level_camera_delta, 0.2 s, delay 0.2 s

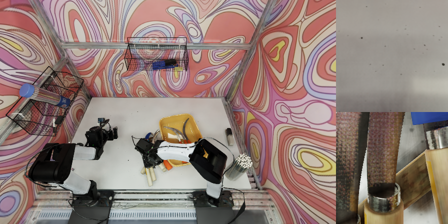R -94 836 315, -21 97 12, 92 15 37, 27. L -378 798 524, -4 45 89, 100 0 4, 93. Camera 883, 0 77 64, 100 0 0

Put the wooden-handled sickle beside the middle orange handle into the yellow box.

R495514503500500501499 L500500500
